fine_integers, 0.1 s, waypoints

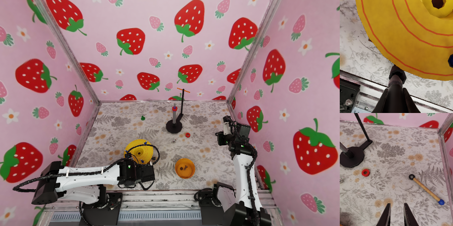R 289 -347 209, 75 8 -66, 10 -100 0, 20. L 98 132 109, 32 13 -94, 35 -94 -1, 22. Camera -126 -56 898, 64 0 -77, -1 -100 -1
28944,-34679,20851,-28178,-1378,-12780,1990,9792,13224,10906,-29760,-5344,-5282,2151

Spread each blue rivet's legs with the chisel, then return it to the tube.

28997,-34593,20763,-28197,-1413,-12758,1998,9985,13052,11416,-29902,-5445,-5513,1224
